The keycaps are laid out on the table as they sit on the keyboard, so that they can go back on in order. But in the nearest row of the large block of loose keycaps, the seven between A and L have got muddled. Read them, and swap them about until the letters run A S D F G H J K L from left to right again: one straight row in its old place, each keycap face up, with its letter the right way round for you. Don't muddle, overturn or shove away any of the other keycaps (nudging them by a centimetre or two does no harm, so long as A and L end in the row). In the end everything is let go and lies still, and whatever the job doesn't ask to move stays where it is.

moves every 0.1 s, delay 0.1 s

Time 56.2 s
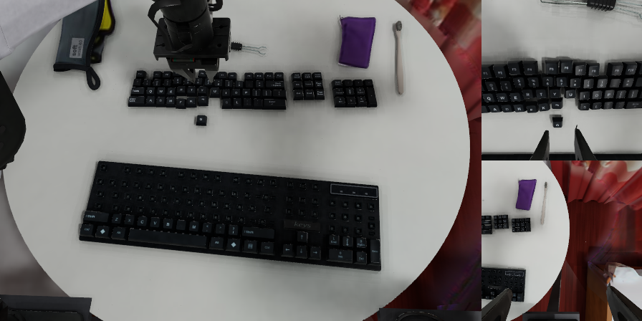C566 R589568308500589546600503494092 L485625338504600504600496494023

L499525499496500505500
L499525498496500505500
L499526498496500505500
L499526498496500505500
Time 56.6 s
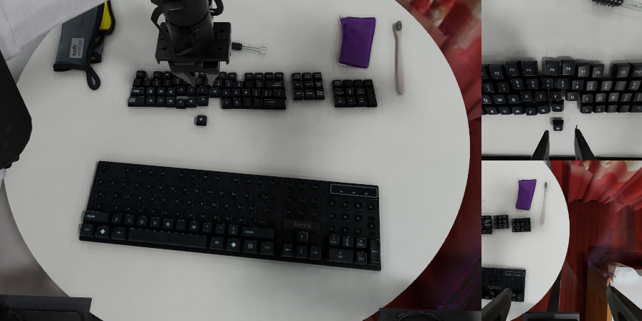C566 R589568308500589546600503494092 L485626338503600503600497494023

L499526498496500505500
L499526498496500505500
L499524499497500504500
L499523499497500504500
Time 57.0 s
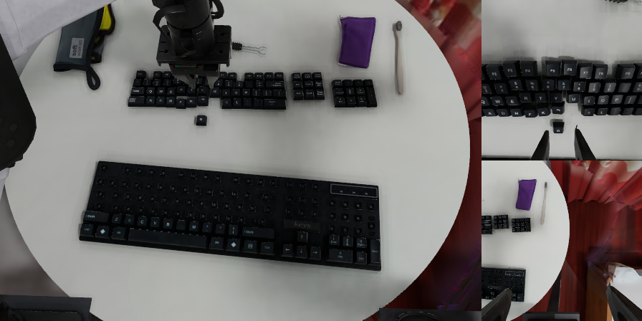C566 R589568308500589546600503494092 L485628337502600502600498495023

L499523499497500504500
L499523499497500504500
L499523498497500504500
L499523498497500504500
L498520498497500504500
L499513498498501503500
